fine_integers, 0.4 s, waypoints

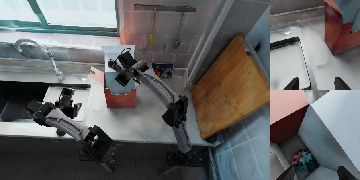R 389 137 239, 42 42 -81, 85 -48 20, 66. L 205 360 231, 77 -26 -58, -31 -95 1, 53. Camera -171 42 967, 54 1 -84, 5 -100 2
38909,13686,23938,-24249,-15227,-9184,6620,20498,36019,23113,26338,-4129,13558,5335

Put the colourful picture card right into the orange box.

38529,13177,29895,-20105,-13942,-8319,6542,20519,36000,23136,26307,-4123,13575,5320
